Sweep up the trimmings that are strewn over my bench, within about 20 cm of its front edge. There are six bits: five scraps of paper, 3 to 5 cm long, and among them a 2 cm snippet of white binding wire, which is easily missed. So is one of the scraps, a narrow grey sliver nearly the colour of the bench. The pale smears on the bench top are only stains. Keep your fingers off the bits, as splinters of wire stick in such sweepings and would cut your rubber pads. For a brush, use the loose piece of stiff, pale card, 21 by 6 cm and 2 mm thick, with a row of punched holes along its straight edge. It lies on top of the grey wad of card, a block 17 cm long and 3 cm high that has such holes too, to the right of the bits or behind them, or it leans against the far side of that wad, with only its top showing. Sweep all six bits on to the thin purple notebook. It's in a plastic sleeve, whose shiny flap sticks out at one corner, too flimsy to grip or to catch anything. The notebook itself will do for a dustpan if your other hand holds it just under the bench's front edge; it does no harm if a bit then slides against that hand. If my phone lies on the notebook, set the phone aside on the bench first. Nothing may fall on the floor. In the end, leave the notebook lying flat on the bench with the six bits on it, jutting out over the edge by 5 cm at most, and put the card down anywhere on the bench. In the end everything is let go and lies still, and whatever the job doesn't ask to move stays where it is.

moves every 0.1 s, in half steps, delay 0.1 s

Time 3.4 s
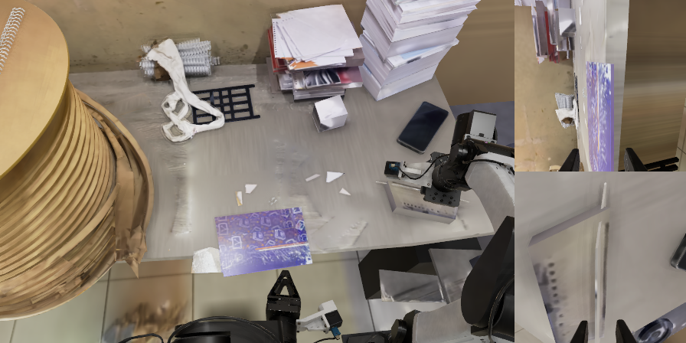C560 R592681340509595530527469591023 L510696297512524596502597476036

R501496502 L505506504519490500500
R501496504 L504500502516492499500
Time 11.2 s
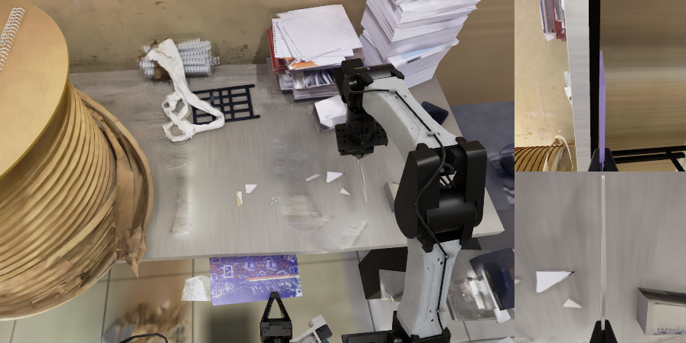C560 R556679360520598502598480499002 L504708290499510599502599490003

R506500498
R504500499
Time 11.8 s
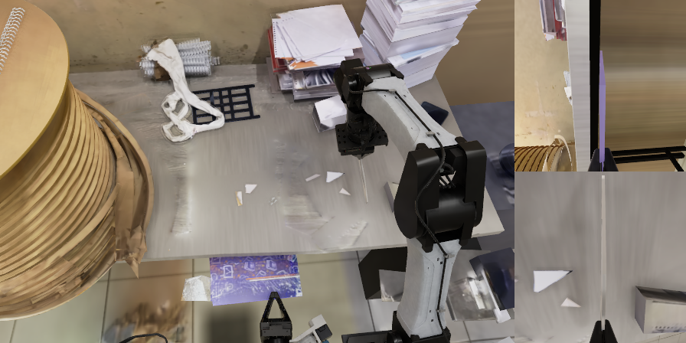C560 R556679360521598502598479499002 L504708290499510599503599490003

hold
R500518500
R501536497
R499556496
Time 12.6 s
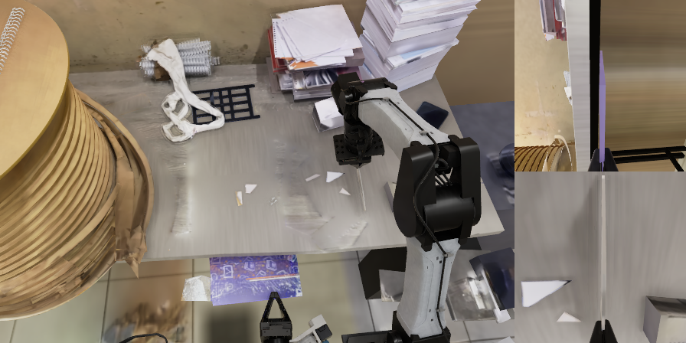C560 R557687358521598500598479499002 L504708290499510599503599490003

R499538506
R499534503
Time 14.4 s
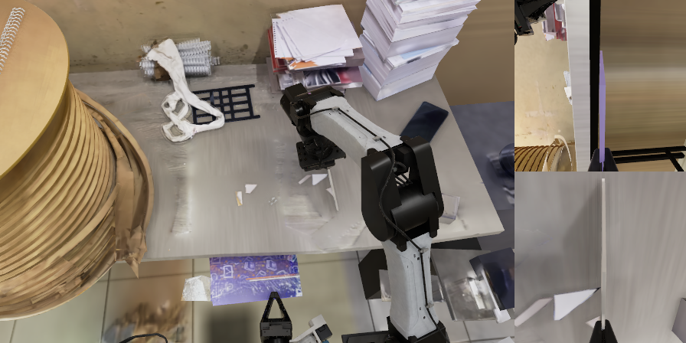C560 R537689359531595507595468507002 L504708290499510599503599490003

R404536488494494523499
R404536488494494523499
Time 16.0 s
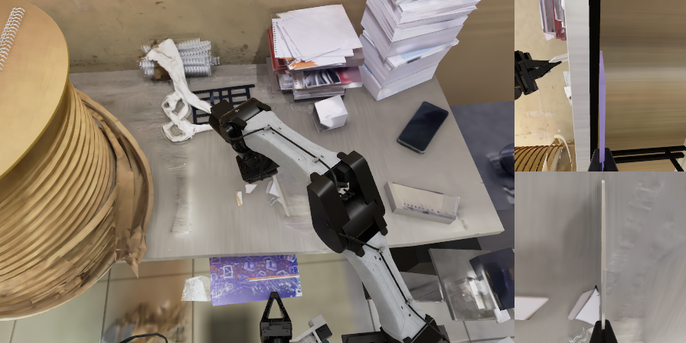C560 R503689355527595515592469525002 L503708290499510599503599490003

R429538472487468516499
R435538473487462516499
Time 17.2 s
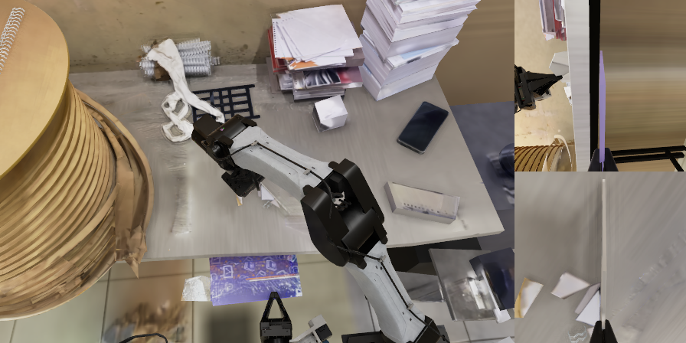C560 R496689351523594524573467560002 L503708290499510599503599490003

R453538471483486521499
R453538471483486521499
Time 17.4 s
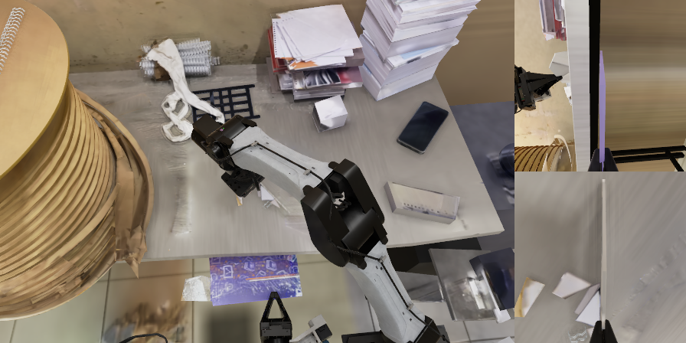C560 R495689351523594524573467560002 L503708290499510599503599490003

R453538471483486521499
R453538471483488521499
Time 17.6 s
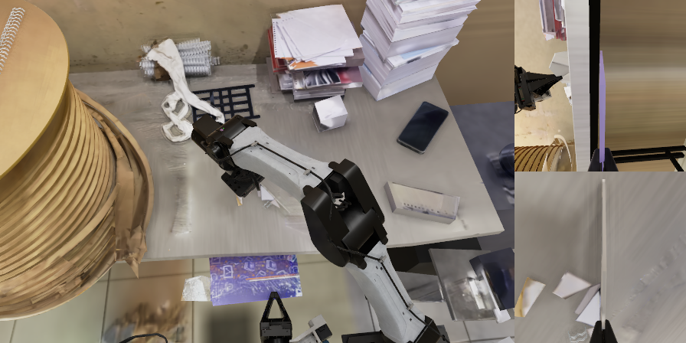C560 R495689351523594524572467561002 L503708290499510599503599490003

R453538471483488521499
R448534465483476521499
R445530459481464519499
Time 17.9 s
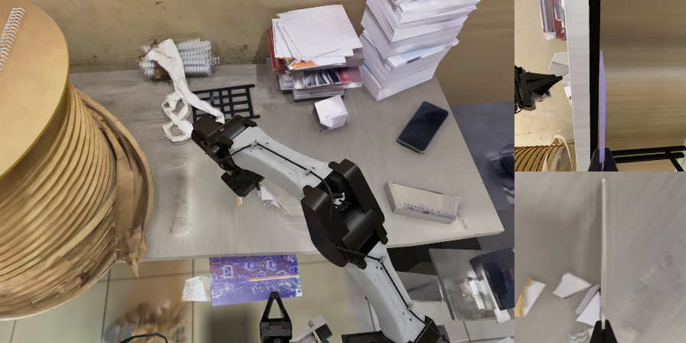C560 R495689351522594524572467561002 L503708290499510599503599490003

R442530454481456519499
R441530450480452518499
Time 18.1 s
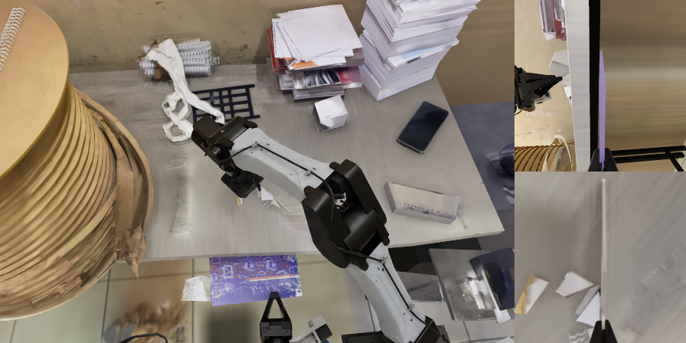C560 R495689351521594525568467565002 L503708290499510599503599490003

R443530446480448518499
R445530445480448518499
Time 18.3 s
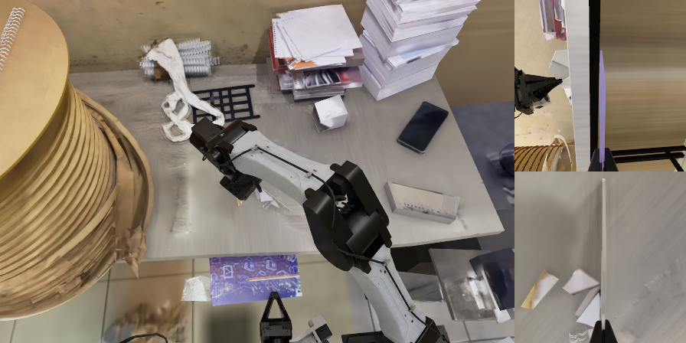C560 R493689350519595527562468571002 L503708290499510599503599490003

R448530443479446516499
R448530443479448516499
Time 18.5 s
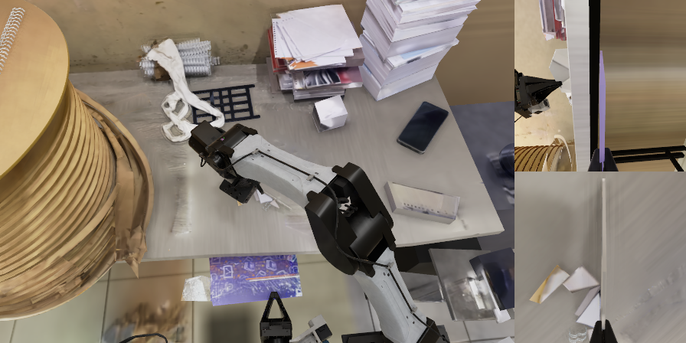C560 R492689348516595528555468577002 L503708290499510599503599490003

R452530441481448515499
R455530439480446513499
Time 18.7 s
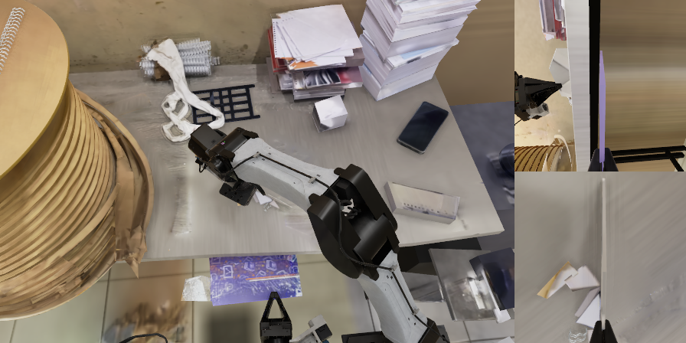C560 R491689347513595529547468582002 L503708290499510599503599490003

R457530437478446514499
R460530435477446513499
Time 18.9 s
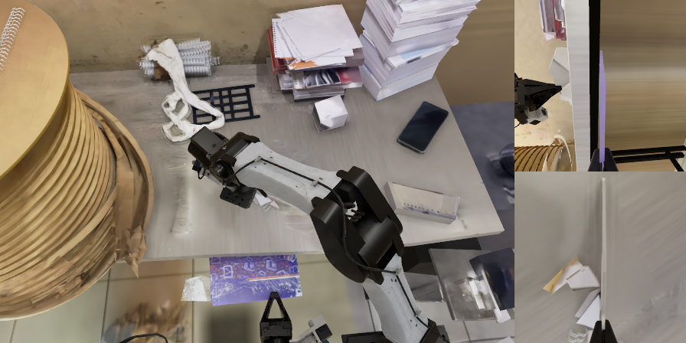C560 R490689346510595531538468587002 L503708290499510599503599490003

R465530435477446513499
R467530431476446511499
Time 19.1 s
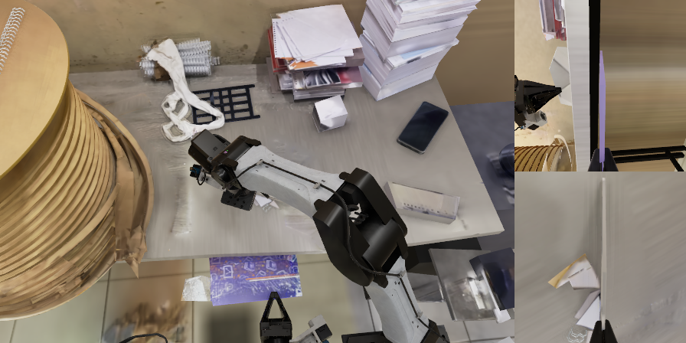C560 R489689344507595532529468590002 L503708290499510599503599490003

R469530427476446511499
R471530423475448509499
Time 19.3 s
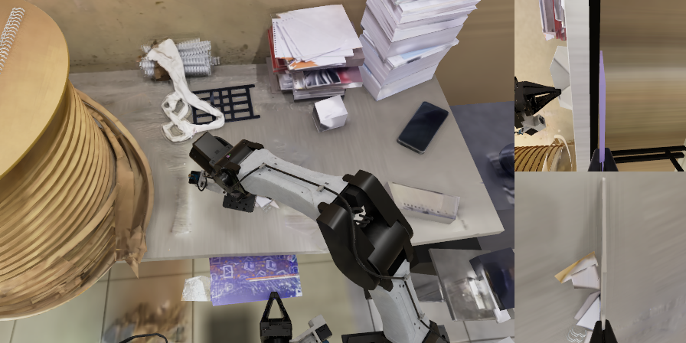C560 R489689343505595532523468592002 L503708290499510599503599490003

R476530415475454509499
R479530409475462509499
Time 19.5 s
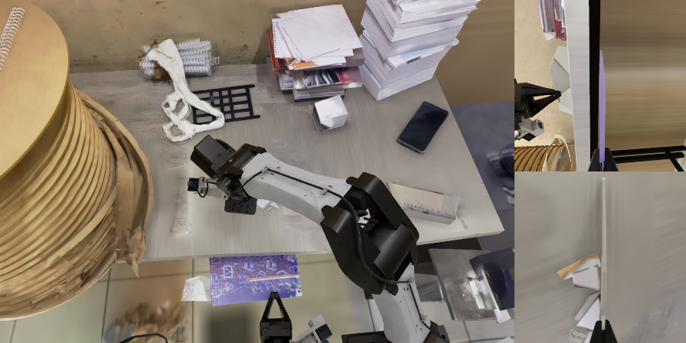C560 R488689341501595532511468594002 L503708290499510599503599490003

R485530400474472507499
R488530393474480507499
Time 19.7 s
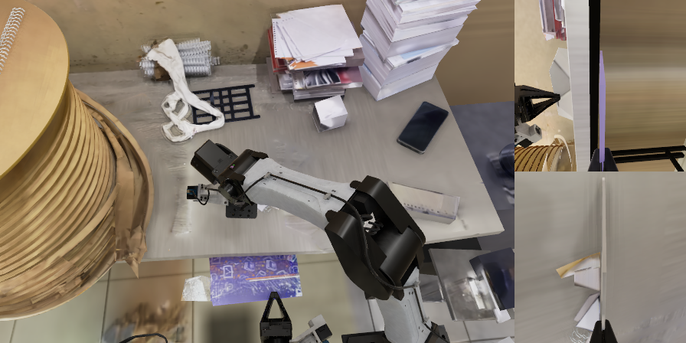C560 R487689338499595533505468594002 L503708290499510599503599490003

R494530392473486506499
R498530391473490506499
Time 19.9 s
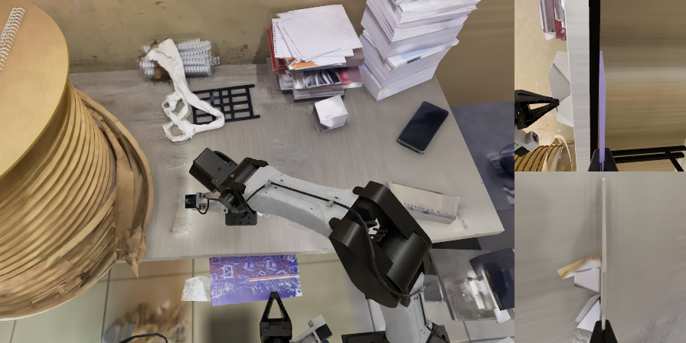C560 R486689334497594533501467595002 L503708290499510599503599490003

R503530395473492503499
R505530401473496503499
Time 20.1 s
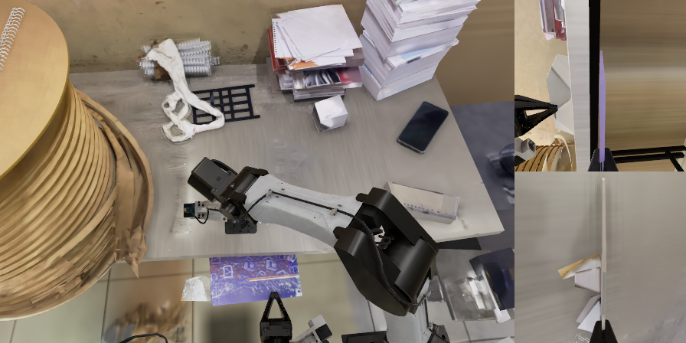C560 R486689330495594532500468595002 L503708290499510599503599490003

R508530409473498503499
R510530424473498503499
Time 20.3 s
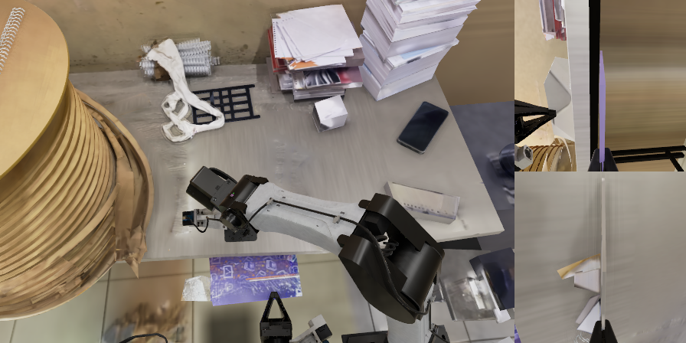C560 R485689326494594532499467595002 L503708290499510599503599490003

R511530429474498500499
R512530430474498500499
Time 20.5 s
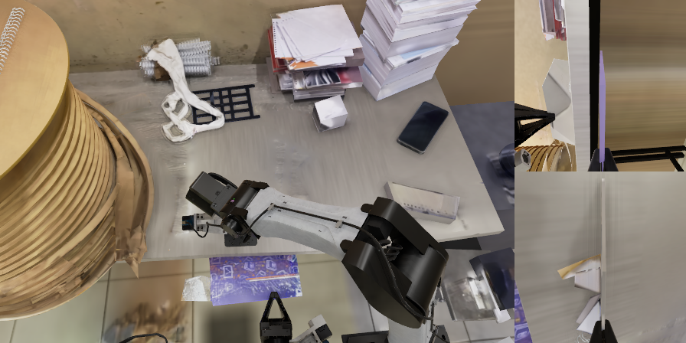C560 R485689324494594532499468595002 L503708290499510599503599490003

R512530427474498500499
R513530425474498500499
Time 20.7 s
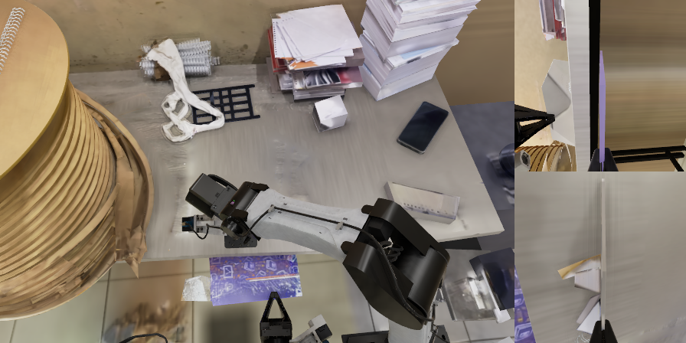C560 R485689323494594532499467595002 L503708290499510599503599490003

R513530425474498500499
R512530427474498500499
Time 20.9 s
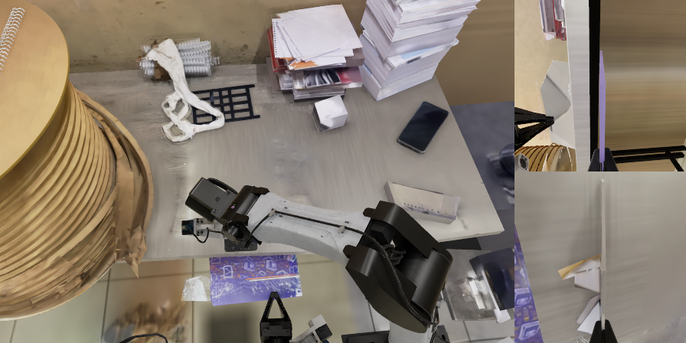C560 R485689321493594532499467595002 L503708290499510599503599490003

R512530435473498499499
R514530441473498499499
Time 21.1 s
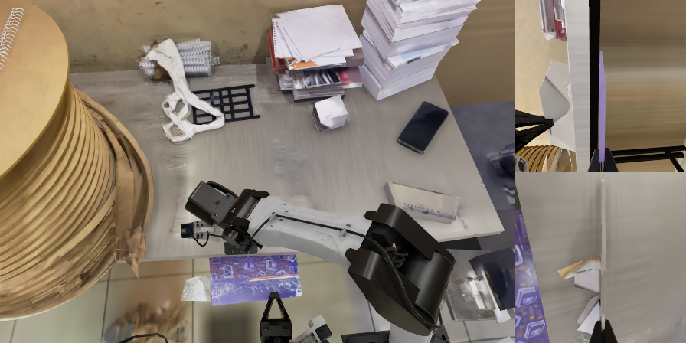C560 R485689320493594533499467595002 L503708290499510599503599490003

R513528444473498499499
R513530444473498499499
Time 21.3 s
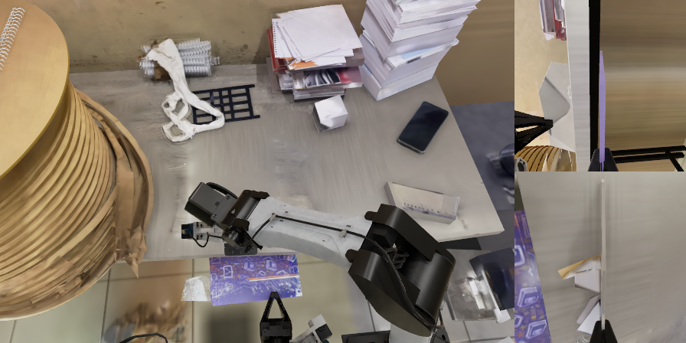C560 R485689320493594532499467595002 L503708290499510599503599490003

R513530444473498499499
R513530444473498499499
R513528444473498499499
R513528444473498499499
R514528429473498499499 L493500500
R515526416473498499499 L484500498
R515524402473498499499 L487500499
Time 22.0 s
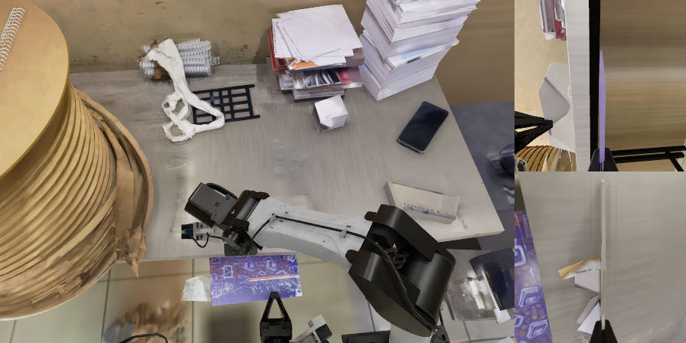C560 R485689319493594532499467595002 L503708290499510599502599490003

R516520396473498499499 L492500498
R518516403476500499499
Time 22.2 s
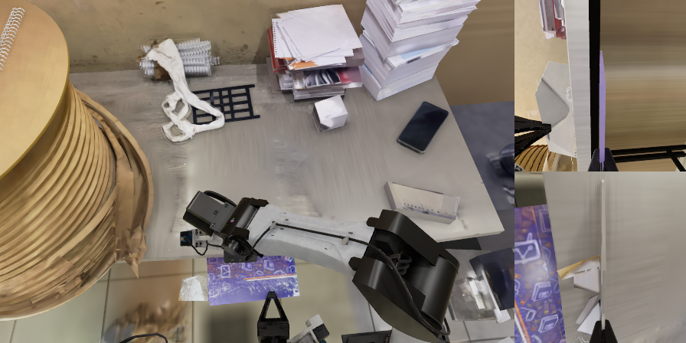C560 R485689315493594532498468595002 L502707290499510599502599490003

R518514410476500499499
R518510421477500498499
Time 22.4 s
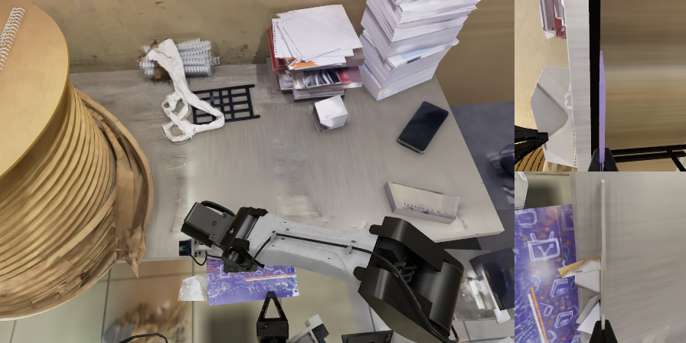C560 R485689310492595531498469595002 L502707290499510599502599490003

R519504430477500498499
R519494445480500499499
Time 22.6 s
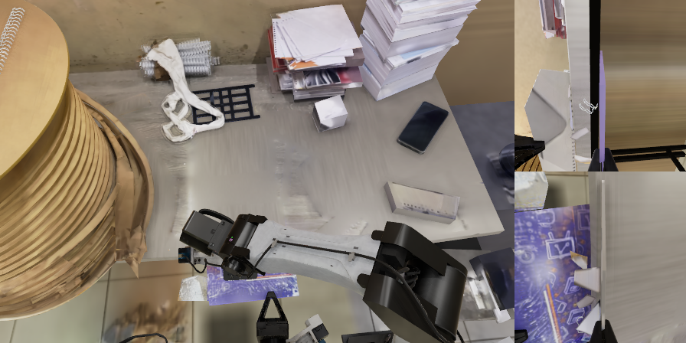C560 R485689307493595529498471596002 L502707290499510599502599490003

R518486457483500499499
R513470484487502502499
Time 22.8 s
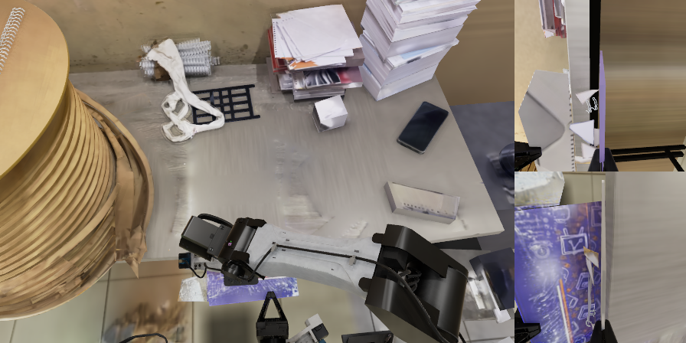C560 R486689303494597525497474597002 L502708290498511599503599489003

R505454504492502505499
R496448512495500508499
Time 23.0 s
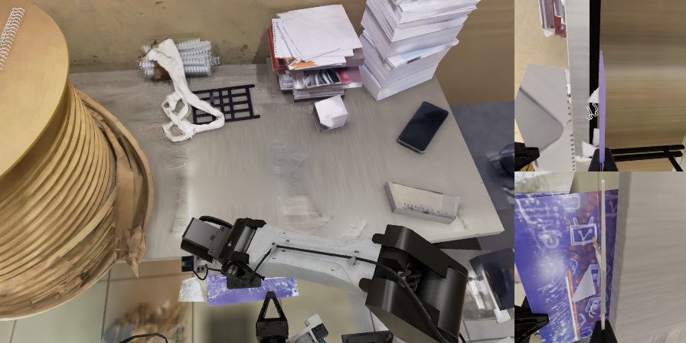C560 R487689302497597523497477597002 L501708290498511599504599489003

R493452522497500509499
R497462521498498508499
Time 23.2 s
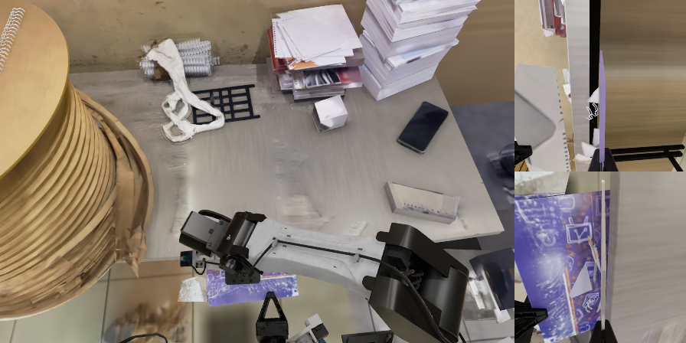C560 R487687304497597522498478597002 L501708290498511599504599489003

R499468520497496507499
R496472517497496507499
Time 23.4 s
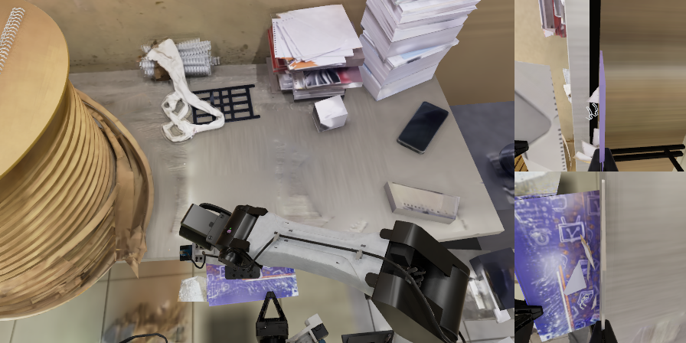C560 R487685305497597522499478597002 L501708290498511599503599489003

R494474516498494508499
R493478514497494507499
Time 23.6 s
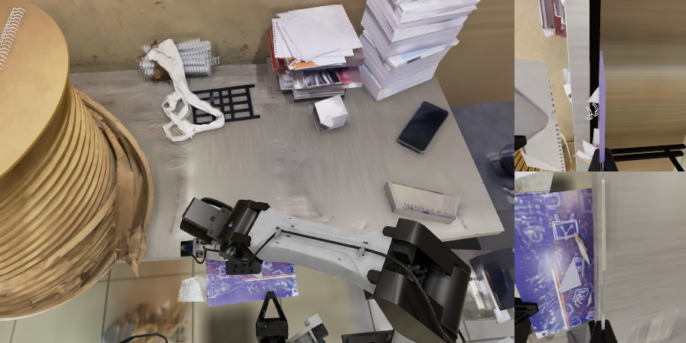C560 R488684307497597523499477597002 L501708290498511599503599489003

R493480514497496507499
R491480515497496507499
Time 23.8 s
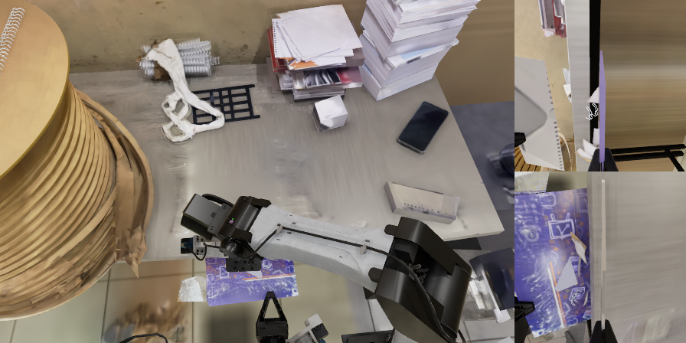C560 R488683308496597523499477597002 L501708290498511599503599489003

R492486510497496507499
R495492503496496505499
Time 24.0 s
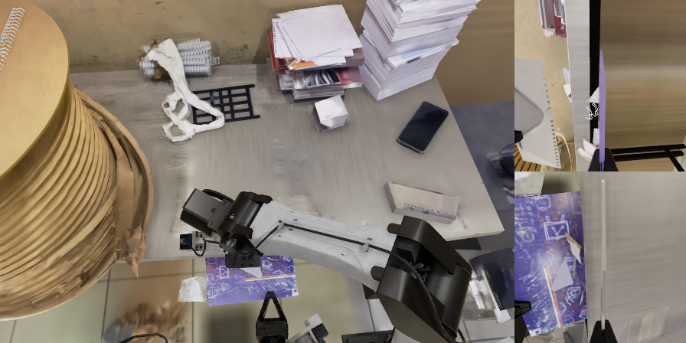C560 R487681310495597523499477597002 L501708290498511599503599489003

R494496499496496505499
R493496497494496506499
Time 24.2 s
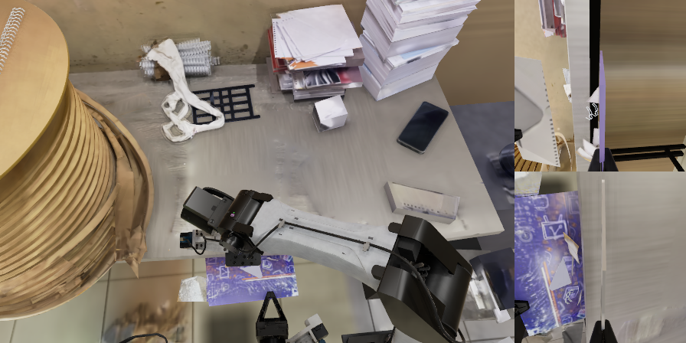C560 R487681310495597523499477597002 L501708290498511599503599489003

R493496497494496506499
R493496500496496505499
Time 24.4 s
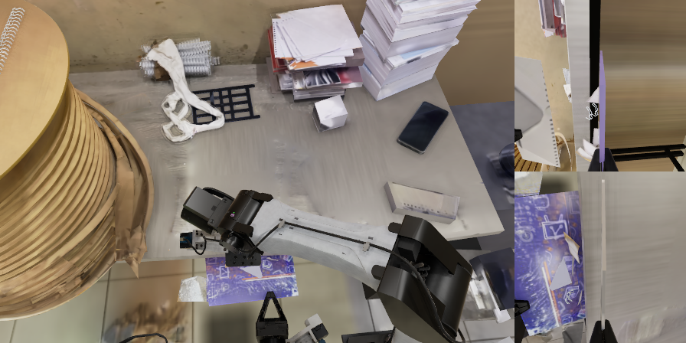C560 R487681310495597523499477597002 L501708290498511599503599489003

R494496499498496504499
R493494500
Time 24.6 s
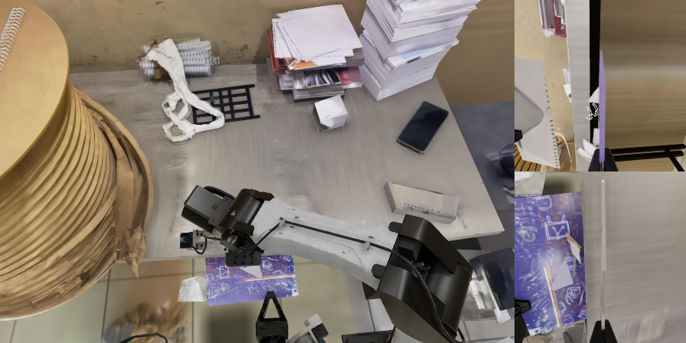C560 R487681310495597522498478598002 L501708290498511599503599489003

R494494502
R497494502
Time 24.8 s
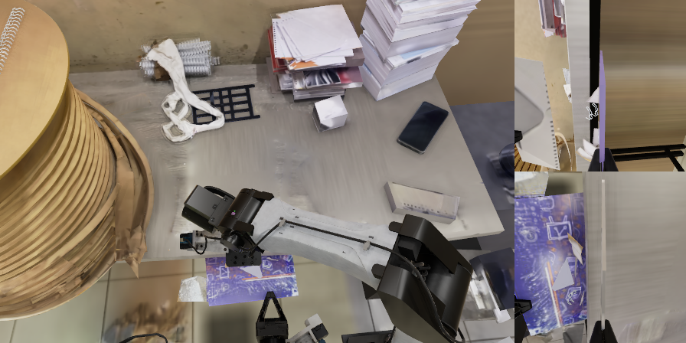C560 R487681310494598521497479598002 L501708290498511599503599489003

R498496501
hold
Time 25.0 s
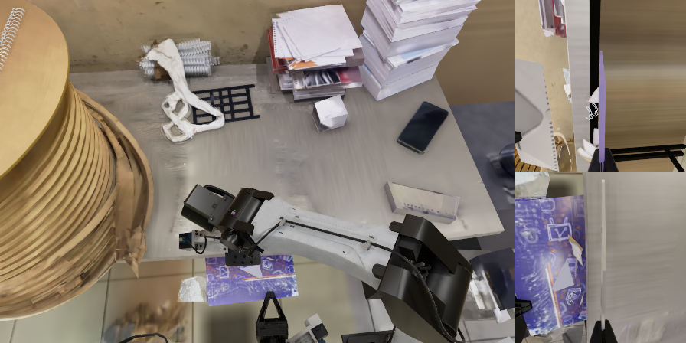C560 R487681310494598521497479598002 L501708290498511599503599489003

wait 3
R521498522506500501499 L501502483
R543498544511498502499 L503502465
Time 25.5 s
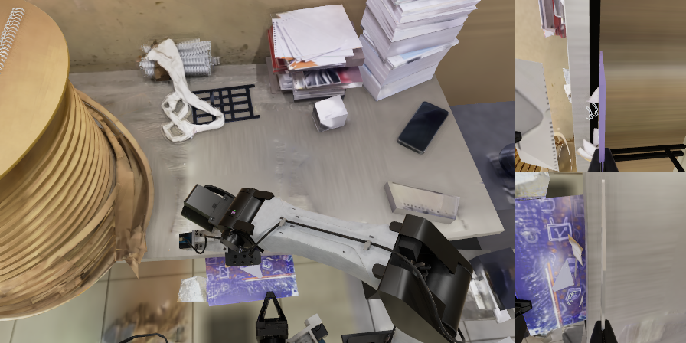C560 R487681310494598521497479598002 L501708290498510599502599490003

R564498561517496501499 L504502447
R554496546516494502499 L496496457
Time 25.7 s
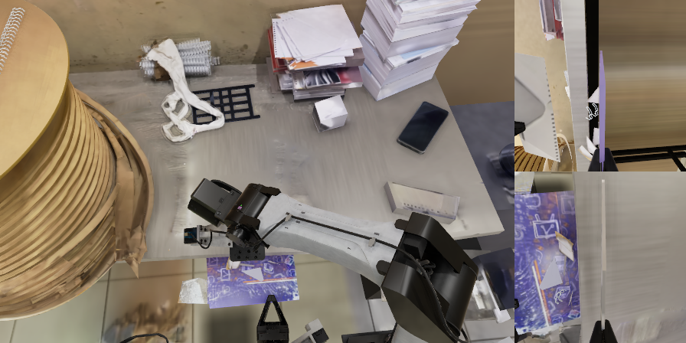C560 R490681313493597522498478597002 L503709287501510600501600490003

R549496547519490500499 L487490461499490498498
R549498554520488501499 L482490462499488498498
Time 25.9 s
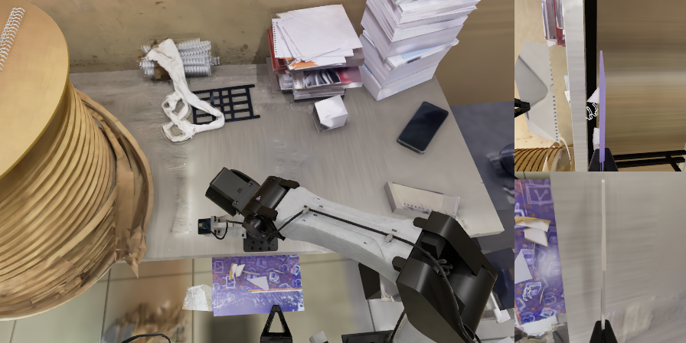C560 R495681318492596525498475597002 L504709282504510599502599490003

R561500561521488499499 L482494454498488501498
R551500553518492498499 L487494461498490501498
